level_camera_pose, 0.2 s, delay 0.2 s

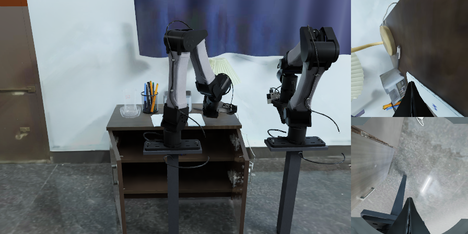R 448 469 1203, -1 100 6, 93 -2 36, 0. L 149 479 1342, -3 63 77, -12 77 -63, 0. Camera 691, 0 35 94, 100 1 0
R612617551499600506593498536000 L537620585497563577488577437000

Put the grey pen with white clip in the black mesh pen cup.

R613617548499600499593501538000 L544618598497558581492581442000
